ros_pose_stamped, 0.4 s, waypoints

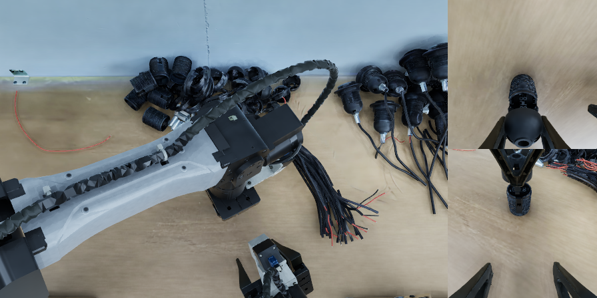R 103 -64 34, 73 39 -56, 47 -88 1, 67. L 199 -7 77, -2 3 -100, -89 -46 0, 37. Camera 54 -5 687, 35 0 -93, 0 -100 0
right_pose: {position: {x: 0.1031, y: -0.0643, z: 0.0338}, orientation: {x: -0.856, y: -0.218, z: -0.457, w: 0.109}}
right_gripper: {position: 0.0665}
left_pose: {position: {x: 0.1990, y: -0.0067, z: 0.0767}, orientation: {x: -0.855, y: 0.518, z: 0.014, w: 0.006}}
left_gripper: {position: 0.0374}

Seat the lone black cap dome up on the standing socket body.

right_pose: {position: {x: 0.1026, y: -0.0650, z: 0.0333}, orientation: {x: -0.854, y: -0.218, z: -0.458, w: 0.112}}
right_gripper: {position: 0.0667}
left_pose: {position: {x: 0.1990, y: -0.0087, z: 0.0727}, orientation: {x: -0.856, y: 0.517, z: 0.013, w: 0.003}}
left_gripper: {position: 0.0314}
